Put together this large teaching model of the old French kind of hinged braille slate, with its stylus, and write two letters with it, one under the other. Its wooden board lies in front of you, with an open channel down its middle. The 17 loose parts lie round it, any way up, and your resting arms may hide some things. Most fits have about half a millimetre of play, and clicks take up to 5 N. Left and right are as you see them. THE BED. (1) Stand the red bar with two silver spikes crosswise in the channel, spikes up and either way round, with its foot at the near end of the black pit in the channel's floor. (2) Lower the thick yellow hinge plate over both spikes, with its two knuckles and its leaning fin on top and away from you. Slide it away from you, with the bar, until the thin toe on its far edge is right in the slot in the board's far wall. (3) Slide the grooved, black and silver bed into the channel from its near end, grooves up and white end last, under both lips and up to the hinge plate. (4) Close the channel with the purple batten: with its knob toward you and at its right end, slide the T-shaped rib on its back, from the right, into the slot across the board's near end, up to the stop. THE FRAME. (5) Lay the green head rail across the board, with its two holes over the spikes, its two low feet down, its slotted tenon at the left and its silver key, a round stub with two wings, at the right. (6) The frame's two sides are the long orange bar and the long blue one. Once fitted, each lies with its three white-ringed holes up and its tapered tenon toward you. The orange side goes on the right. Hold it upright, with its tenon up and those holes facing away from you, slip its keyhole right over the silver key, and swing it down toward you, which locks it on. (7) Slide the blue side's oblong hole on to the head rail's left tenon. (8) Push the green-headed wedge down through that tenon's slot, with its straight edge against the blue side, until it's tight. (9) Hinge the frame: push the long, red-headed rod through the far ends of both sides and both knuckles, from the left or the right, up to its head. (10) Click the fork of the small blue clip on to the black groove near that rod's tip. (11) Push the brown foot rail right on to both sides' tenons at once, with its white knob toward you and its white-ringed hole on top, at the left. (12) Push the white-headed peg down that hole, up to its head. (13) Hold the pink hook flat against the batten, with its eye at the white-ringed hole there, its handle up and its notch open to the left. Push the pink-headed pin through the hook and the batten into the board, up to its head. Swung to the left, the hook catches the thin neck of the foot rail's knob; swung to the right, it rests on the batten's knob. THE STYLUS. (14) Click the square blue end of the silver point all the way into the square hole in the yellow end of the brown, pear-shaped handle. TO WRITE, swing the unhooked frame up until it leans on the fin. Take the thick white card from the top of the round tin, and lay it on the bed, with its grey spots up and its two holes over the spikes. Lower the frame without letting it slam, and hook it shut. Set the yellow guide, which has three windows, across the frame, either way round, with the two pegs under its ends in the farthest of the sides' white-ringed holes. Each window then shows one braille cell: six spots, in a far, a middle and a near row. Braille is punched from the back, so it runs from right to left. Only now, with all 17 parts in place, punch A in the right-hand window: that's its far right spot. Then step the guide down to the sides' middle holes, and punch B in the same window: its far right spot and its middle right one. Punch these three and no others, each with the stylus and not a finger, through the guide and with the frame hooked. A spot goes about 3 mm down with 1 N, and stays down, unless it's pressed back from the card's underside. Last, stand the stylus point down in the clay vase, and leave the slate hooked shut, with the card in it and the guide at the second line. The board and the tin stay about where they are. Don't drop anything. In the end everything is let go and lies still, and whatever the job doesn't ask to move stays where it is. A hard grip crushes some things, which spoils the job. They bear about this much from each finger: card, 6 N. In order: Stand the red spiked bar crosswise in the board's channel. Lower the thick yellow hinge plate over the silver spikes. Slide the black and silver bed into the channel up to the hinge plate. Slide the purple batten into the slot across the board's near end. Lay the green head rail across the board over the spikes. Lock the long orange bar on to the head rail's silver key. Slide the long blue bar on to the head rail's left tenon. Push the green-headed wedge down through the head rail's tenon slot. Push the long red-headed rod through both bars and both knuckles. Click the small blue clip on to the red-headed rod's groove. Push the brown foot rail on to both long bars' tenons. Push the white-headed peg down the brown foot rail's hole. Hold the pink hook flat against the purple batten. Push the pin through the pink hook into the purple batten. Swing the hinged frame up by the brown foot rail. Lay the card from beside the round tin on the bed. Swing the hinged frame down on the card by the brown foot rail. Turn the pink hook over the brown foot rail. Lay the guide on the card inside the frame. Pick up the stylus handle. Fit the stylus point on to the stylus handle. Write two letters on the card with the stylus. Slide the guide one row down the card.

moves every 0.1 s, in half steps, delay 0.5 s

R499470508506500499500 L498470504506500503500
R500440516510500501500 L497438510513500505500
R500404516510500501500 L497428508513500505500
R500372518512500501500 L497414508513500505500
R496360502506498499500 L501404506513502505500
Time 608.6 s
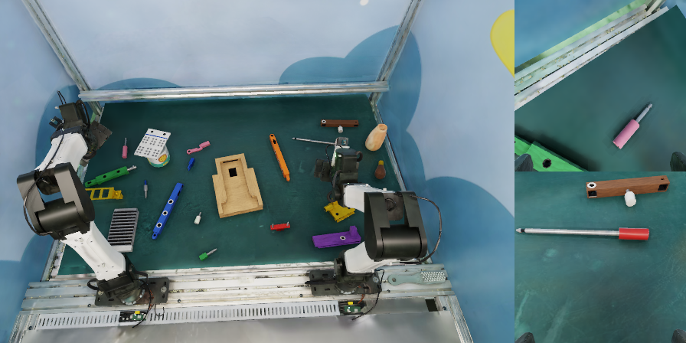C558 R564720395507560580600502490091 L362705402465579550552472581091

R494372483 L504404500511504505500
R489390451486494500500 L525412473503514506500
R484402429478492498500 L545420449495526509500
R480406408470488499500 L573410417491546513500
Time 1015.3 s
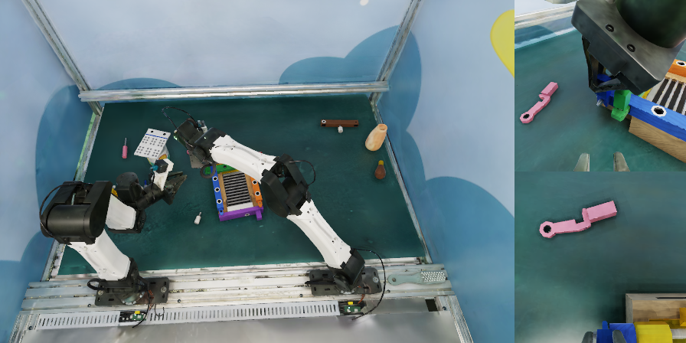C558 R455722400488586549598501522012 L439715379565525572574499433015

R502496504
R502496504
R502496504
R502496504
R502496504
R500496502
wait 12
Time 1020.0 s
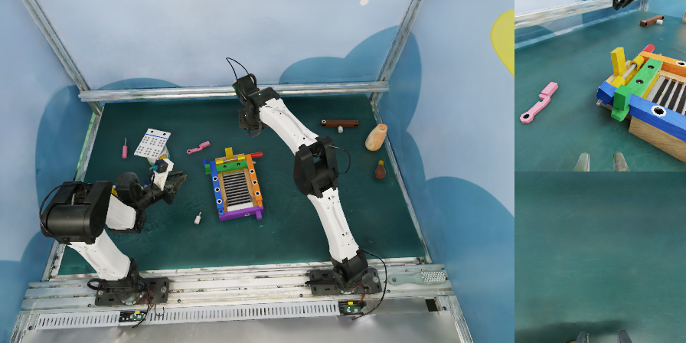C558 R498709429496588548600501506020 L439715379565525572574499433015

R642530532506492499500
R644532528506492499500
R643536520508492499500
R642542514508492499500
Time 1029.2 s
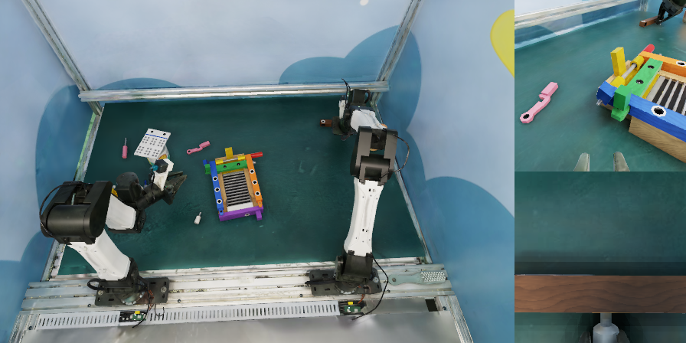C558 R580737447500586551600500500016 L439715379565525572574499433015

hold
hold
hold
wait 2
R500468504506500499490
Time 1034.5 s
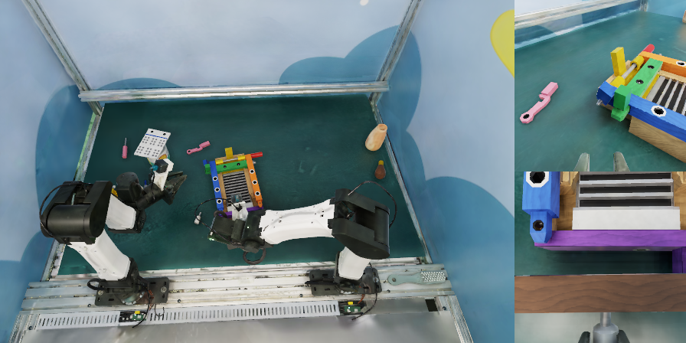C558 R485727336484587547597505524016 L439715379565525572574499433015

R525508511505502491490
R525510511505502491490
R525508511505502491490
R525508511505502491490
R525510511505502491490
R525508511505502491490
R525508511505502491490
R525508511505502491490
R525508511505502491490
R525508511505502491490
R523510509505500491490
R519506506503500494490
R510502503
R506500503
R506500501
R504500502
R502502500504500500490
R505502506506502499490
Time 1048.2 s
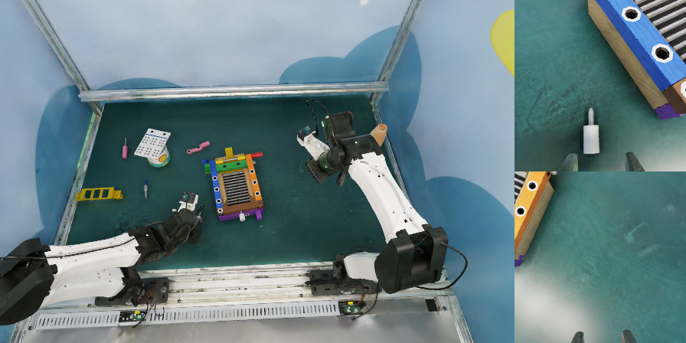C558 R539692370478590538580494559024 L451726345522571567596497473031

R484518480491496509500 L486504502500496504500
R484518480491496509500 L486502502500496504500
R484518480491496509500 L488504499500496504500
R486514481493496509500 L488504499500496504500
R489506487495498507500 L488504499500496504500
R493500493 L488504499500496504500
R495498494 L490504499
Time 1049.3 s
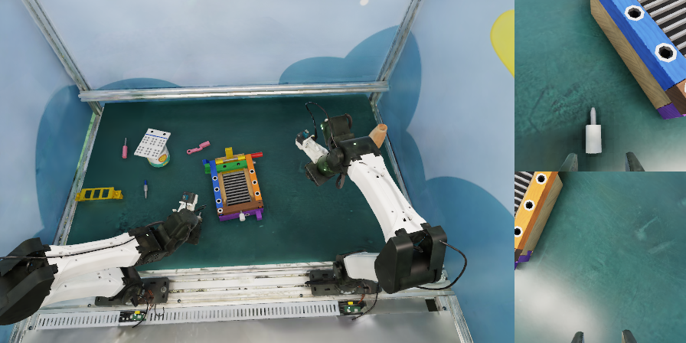C558 R537695368475590535579499561024 L451726345521571567596497473031

R498498496 L494506503
R498498496 L498510504500498500500
R498498496 L495522511500496502500
R500498496 L494528517
L494524515
L498520514504498500500
L506514513
L503516512
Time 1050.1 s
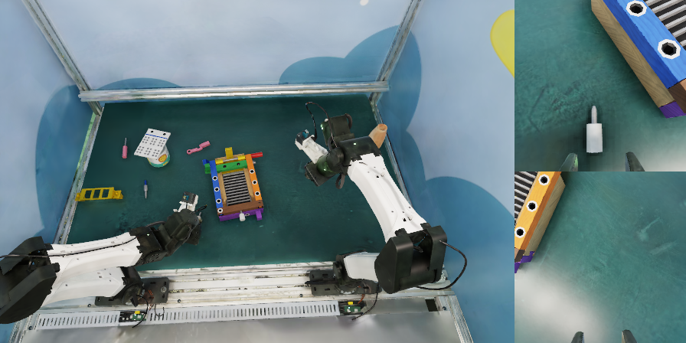C558 R537695368474590534579500561024 L451727345520572567596498473031

L503514512
L505512511
L503514512
L503510508
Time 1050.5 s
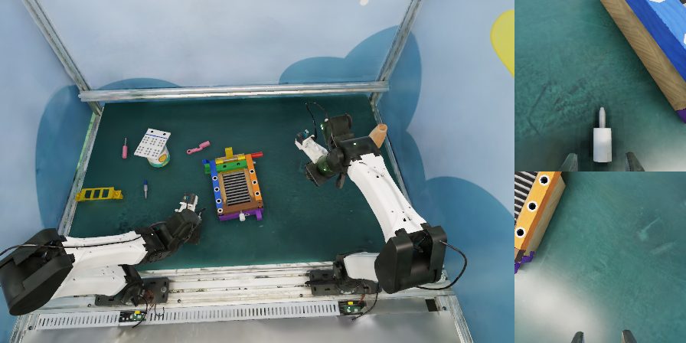C558 R537695368474590534579500561024 L450731347517572567597499476031

L503510506
L505508506
L500510504
L498506502
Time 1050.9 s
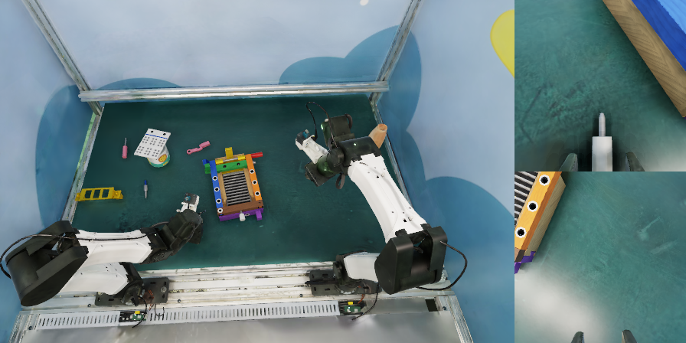C558 R537695367474590534580500560024 L450734348517572567597499476031

hold
hold
L500504498
L498504498
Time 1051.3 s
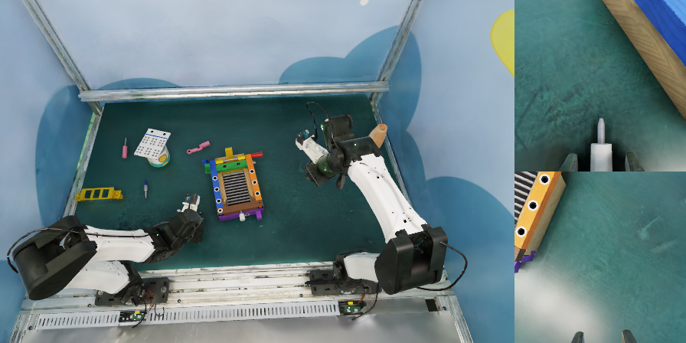C558 R537695367474590534580500560024 L451735349517571568597499476031

L498504498
L498504498
hold
L500502500498500502492
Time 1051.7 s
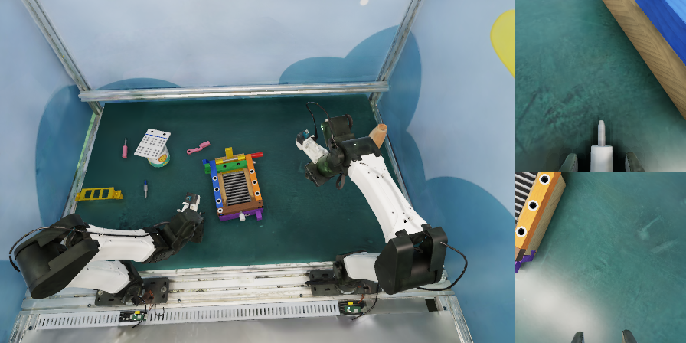C558 R537695367474590534580500560024 L451736349518571568597499476031

L500502500498500502492
L500502500500500500484
L500502500500500500485
L500502500500500500488
L500502500498500502491
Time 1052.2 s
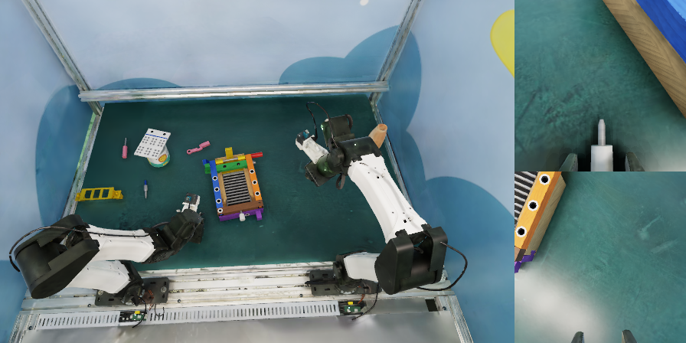C558 R537695367474590534580500560024 L451736349518571568597499476030

L498502498498500502491
L498502498498500502495
L500502500498500502495
L498502500498500502495
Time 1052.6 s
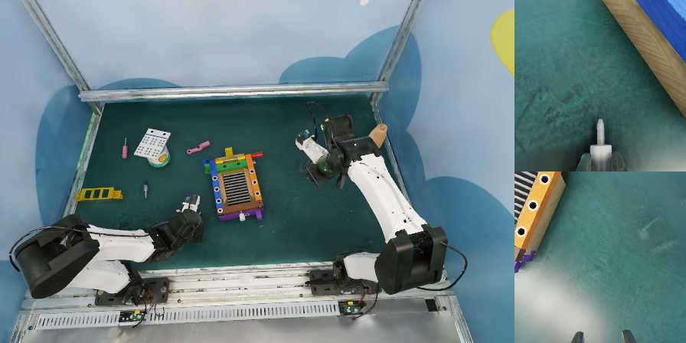C558 R537695367474590534580500560024 L451736349518571568597499476013

L500502498
hold
hold
R482498502506494501500 L500494500500500500490
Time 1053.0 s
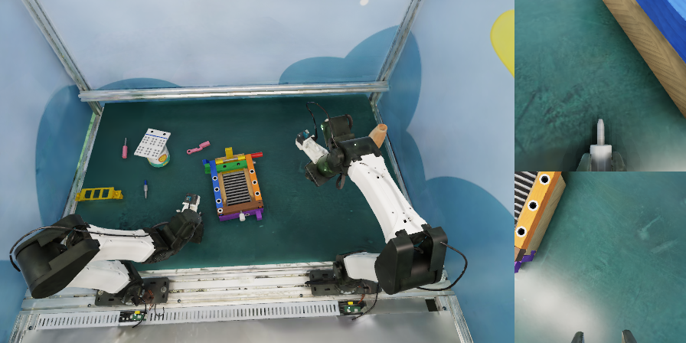C558 R537695367474590534580500560024 L451736349518571568597499476013

R462494504515490504500 L502486502
R421504499521482508500 L502472502
R393514494523476511500 L504460502
R367522481526472517500 L511442505495498494490
R354522476528472521500 L515434504487496493490
R349514461529472529500 L518438500467492490490
R348504455530474533500 L519446492450486487490
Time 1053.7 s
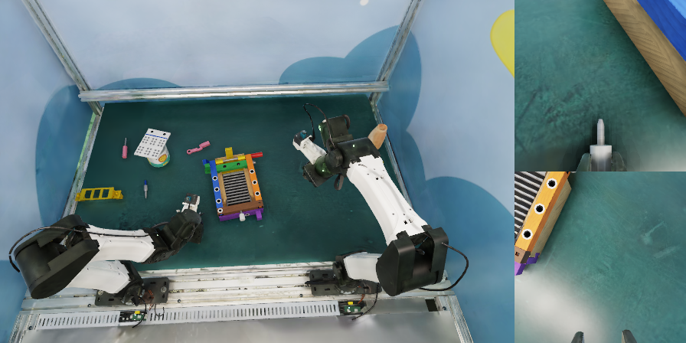C558 R533694366471589536577499563024 L450736349518571568597499476013

R363494449526480537500 L522460479430478482490
R377488447522482538500 L522474465415474477490
R409482464518490534500 L521486455405466474490
R431478479515496528500 L520488447400460471490
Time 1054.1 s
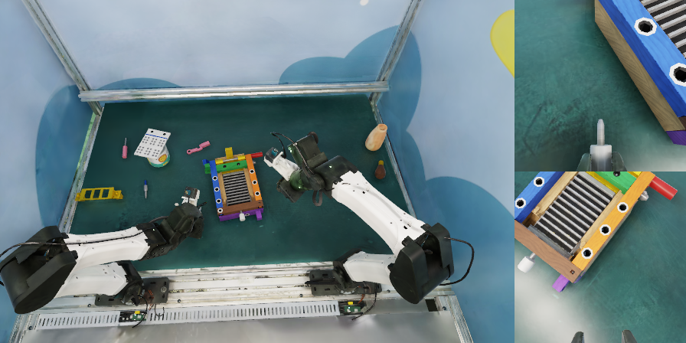C558 R512700358458584534562499579024 L453727351520571567597495476013

R462486498510502517500 L524482443398456469490
R481498506507506507500 L524476443398452469490
R491504511504506504500 L526468447398448471490
R495506511504506502500 L527462451400446473490
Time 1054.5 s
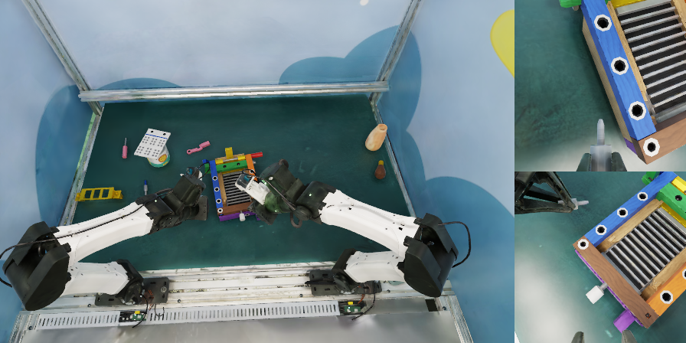C558 R491703344441575530546500589024 L458717354523585548597479490013

R495506509504504502500 L527460457400442473490
R495506509504504502500 L528458461399442475490
R495506509504504502500 L527468469401442477490
R493504509504504502500 L527476475403444477490
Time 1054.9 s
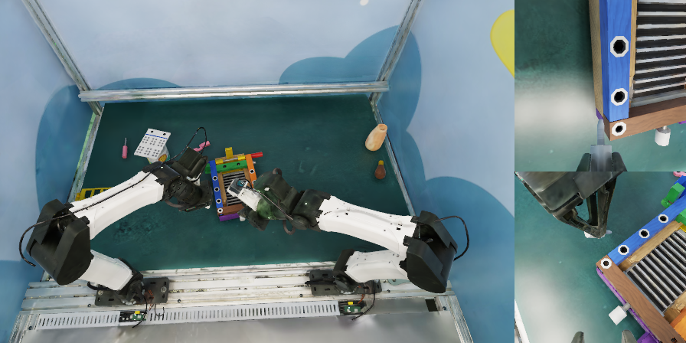C558 R486702341435570531544502590024 L462714352530594514592467523013

R493504509504504502500 L524492477415452481490
R493504509504504502500 L520500480428460484490
R493504509506502501500 L518502478448472488490
R493504509506502501500 L514500480465480492490
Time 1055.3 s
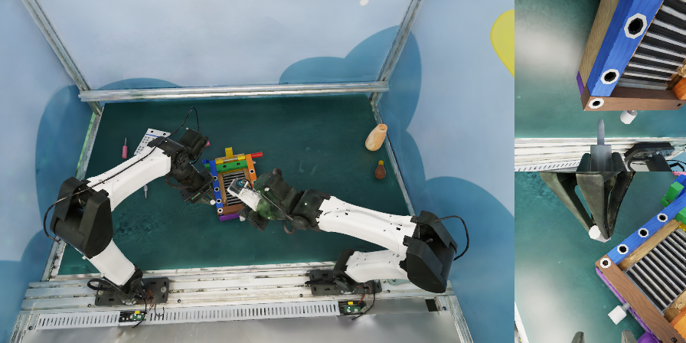C558 R486702341435570531545502589024 L466710353543589485576473559013

R493504509506502501500 L510498481475488493490
R493504509506502501500 L506504479477492496490
R493504509506502501500 L503506475478494498490
R495502507 L501506476480494498490
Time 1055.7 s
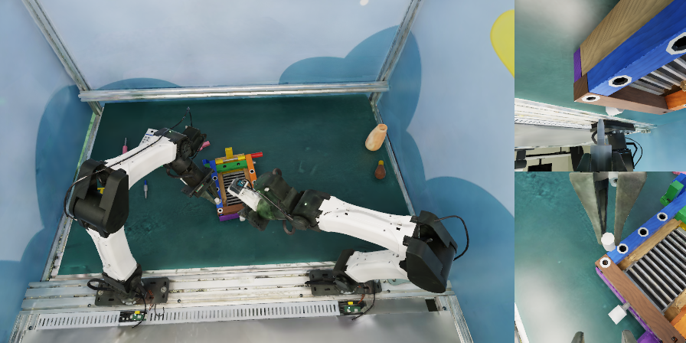C558 R486702341436570531545502589024 L468713354555577468559491580013

R497500506 L499502476480494498490
R498498504 L499498476480494498490
L500494478480494498490
L499494476480494500490
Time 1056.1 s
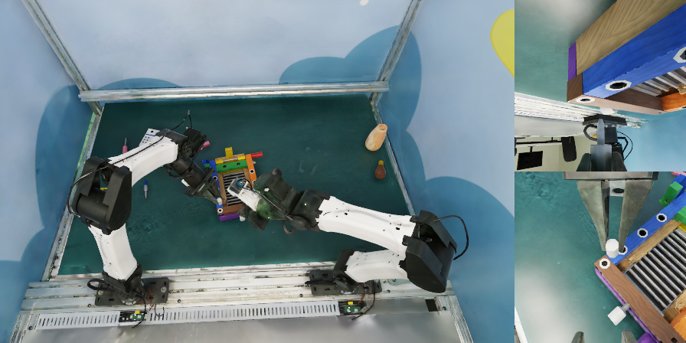C558 R486702342436570532545502589024 L470714354558574467556493583013

L499494476480494500490
L499496476480494500490
L499496476480494500490
L499496476480496500490
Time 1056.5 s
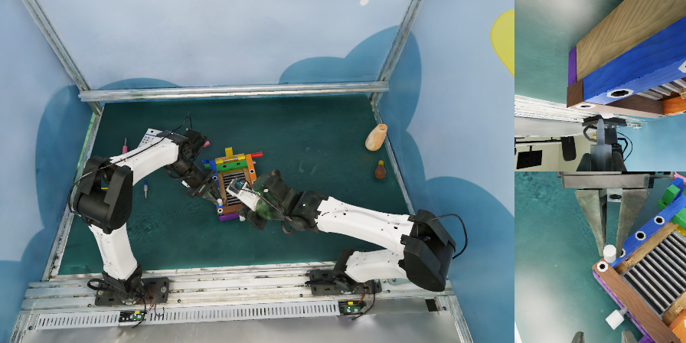C558 R485702342435569533546500589024 L470715354559574467555493583013

L499496476480496500490
L499496476480496500490
L499494476482496500490
L499494476482496500490
L499494476482496500490
L499494476482496500490
L499494476482496500490
L499494476482496500490
L498496480484496500490
L498498486488498501490
L499500490492498501490
L499500492494498501490
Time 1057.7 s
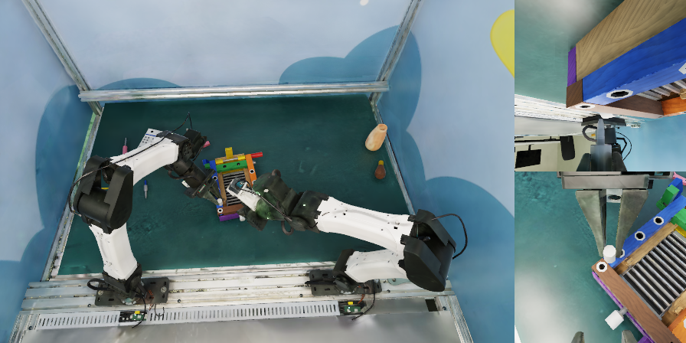C558 R485702343435569533546500589024 L470715354559573466555494583013

L499500494
L499500494
L499500494
L499500494
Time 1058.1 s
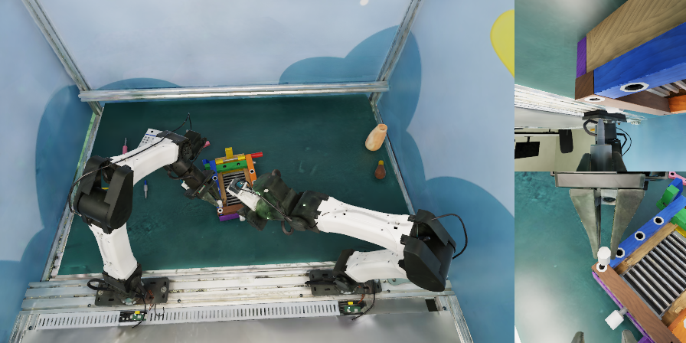C558 R485703343435569533546500589024 L470714352560571464554498584013

L499498494
L500498496
hold
L500498496
L500500498
L498500498
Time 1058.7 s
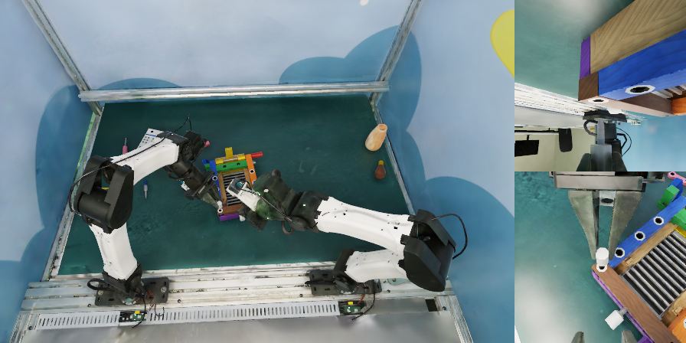C558 R485703343435569533546500589024 L470715351560571463553499585013

L498504500
L496508502
L496510502
L496510502
L498506500
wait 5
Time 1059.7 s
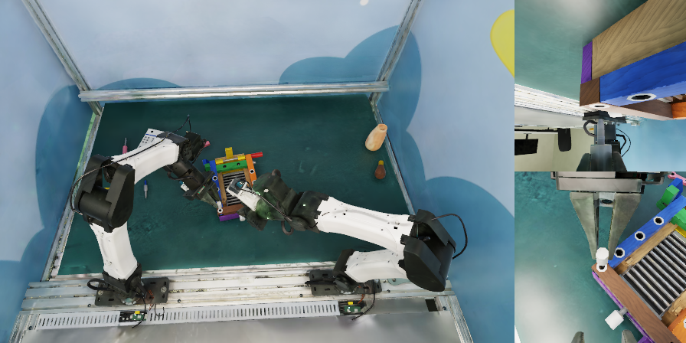C558 R485703343435569533546500589024 L470715352560571463553500585013

L500504502
L500506500
L500508500502500500490
L500508498
L502508500
L502506502
L502506502
L502506500
L502504500502502500490
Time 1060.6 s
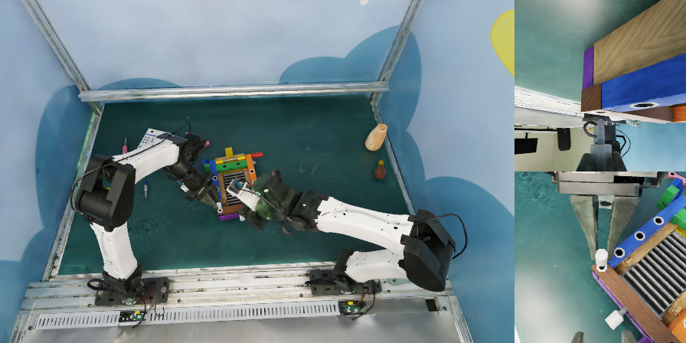C558 R485703343435569533546500589024 L469717351560571462553501585013

hold
hold
hold
hold
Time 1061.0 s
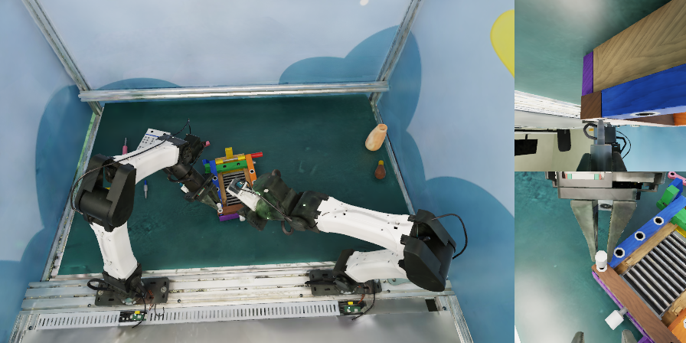C558 R485703343435569533546500589024 L469718351560571463553500585013

L500506500
L498510500502502502490
L498516500
L498520500
L498518500
L498518500
L498520500
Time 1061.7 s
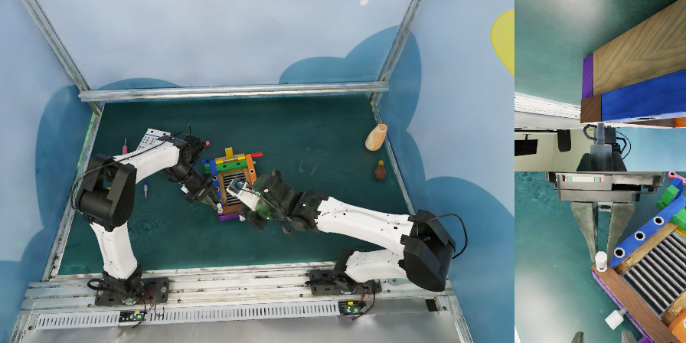C558 R485703343435569533546500589024 L469719352560571463553499585013

L496520500
L498518500
L500512500
L500510500
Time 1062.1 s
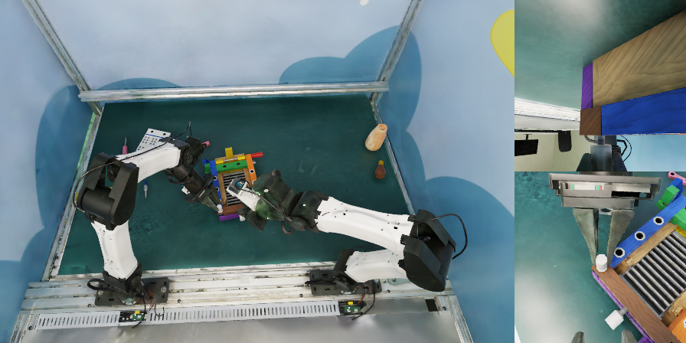C558 R485703343435569533546500589024 L469721352560571463553500585013

L500510500
L498510500
L498510500
L498510500
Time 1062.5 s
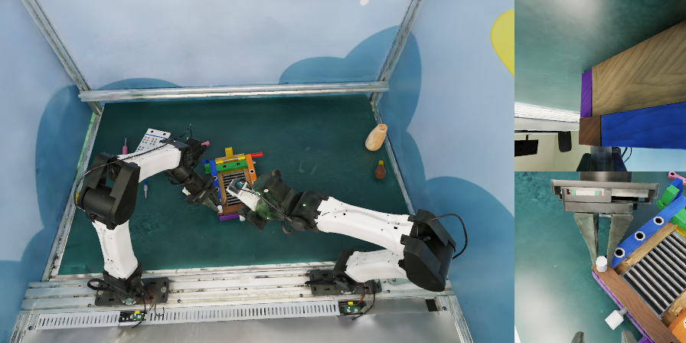C558 R485703343435569533546500589024 L469722352560571463553499585013

L500510500
L500510500
L498510500
L498510502
L498510502
L498510500
L498510500
L498510500
L498510502
L498510502
L496510500503502506490
L492510499503504512490
L488516501504504514490
L484524502504504516490
L482528500504504520490
L478532500504504520490
L484526500504504518490
L488518501504504514490
L492512501503502510490
L494506501503502508490
L498500500503502506490
L498498500502502504490
L498498500503502506490
L498498500503502506490
L498498500503502506490
L498498500503502506490
L498498500503502506490
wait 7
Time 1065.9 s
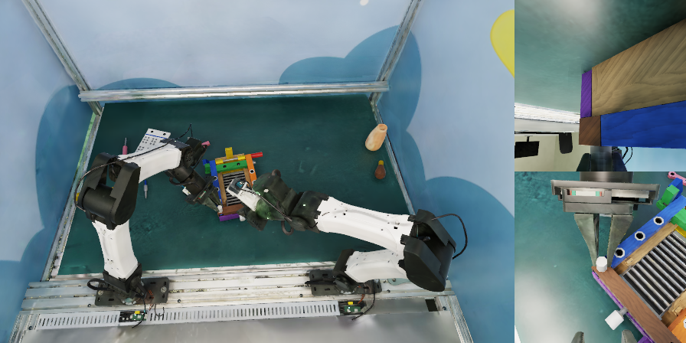C558 R485703343435569533546500589024 L470722352559571463554499584013

L498494504502498498514
L499488506502498496509
L499488506502498496507
L502486504501498494500
L503482506499498494500
L501478506499498492500
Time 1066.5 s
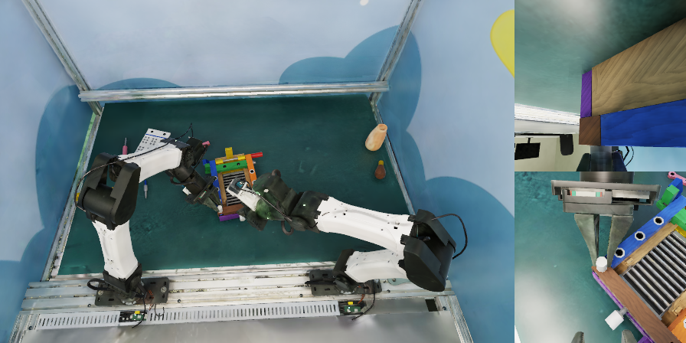C558 R485703343435569533546500589024 L470722352559572463554499584013

L493470511499498492500
L487464513501498492500
L480446522505500491500
L479430527509504491500
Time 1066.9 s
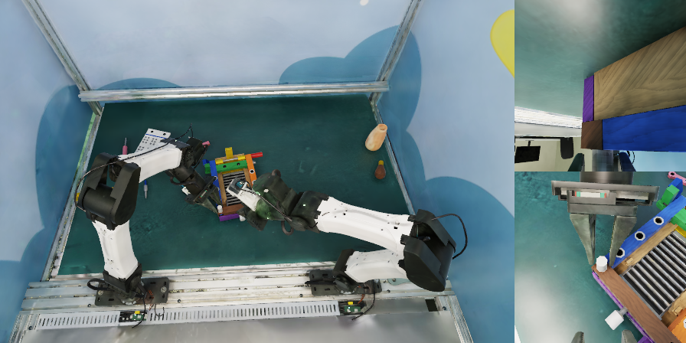C558 R485703343435569533546500589024 L469723352557574463554500584022

L482404540523516485500
L485388548534528482500
L487390562552544478500
L483404568562556477500
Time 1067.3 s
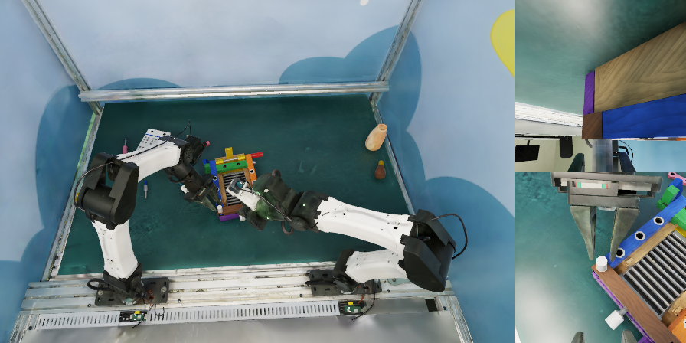C558 R485703343435569533546500589024 L467721353557574463554501584022

L480436577568564480500
L479464585571568484500
L478492595573572488500
L477500603580574491500
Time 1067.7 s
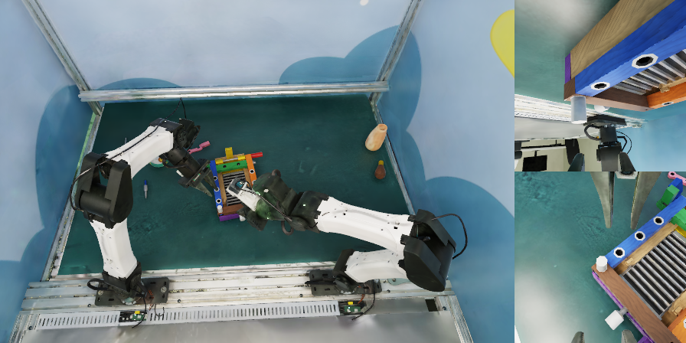C558 R485703343435569533546500589024 L466708361557576469560487579022

L476506611582578493507
L475510616584578497507
L473520622587580500508
L471530620587580502500
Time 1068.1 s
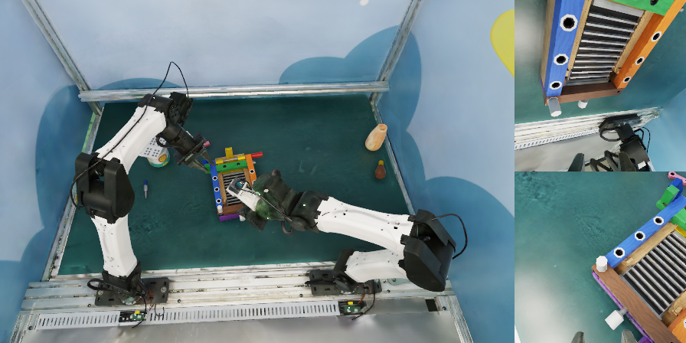C558 R485703343435569533546500589024 L464695375556581481577458549022

L468540628587582506500
L467546637590582510500
L465564641590582514500
L465578639589582518500
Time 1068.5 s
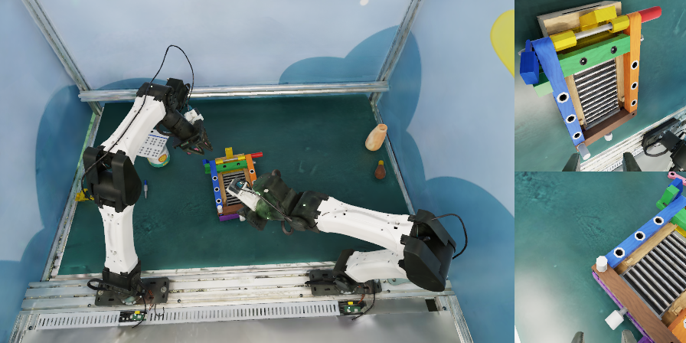C558 R485703343435569533546500589024 L460696390552585493586448502029

L468590628581574519500
L471598618574564518500
L477588587556548512500
L483572564541534507500
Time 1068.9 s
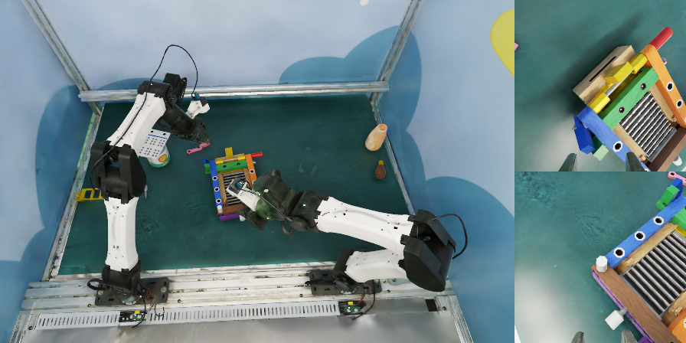C558 R485703343435569533546500589024 L455704405547588505580460454031

L492538551530522501500
L496516541524514497500
L498504534518510496500
L497506527513508494500
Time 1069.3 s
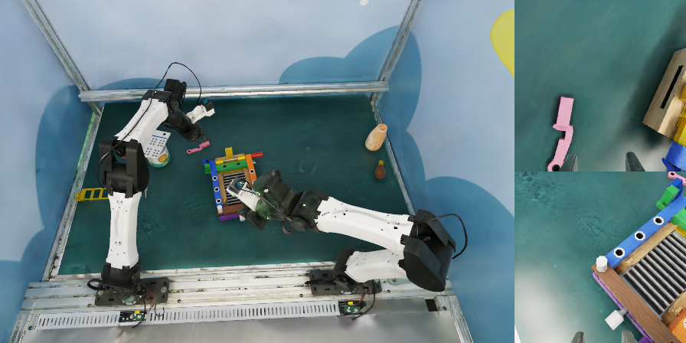C558 R485703343435569533546500589024 L450719419541589517562486422031

L496506523511506495500
L496506523511504495500
L496506523511504493500
L496506523509504493500
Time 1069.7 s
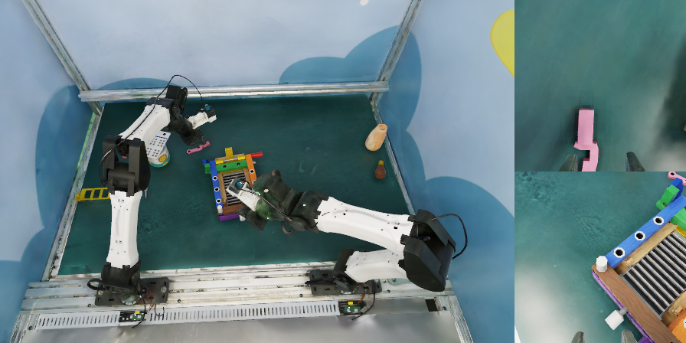C558 R485703343435569533546500589024 L449725422540589521554496416031

L498504520509504493500
L498502522509504493500
L498502522509504493500
L496502521509504493500
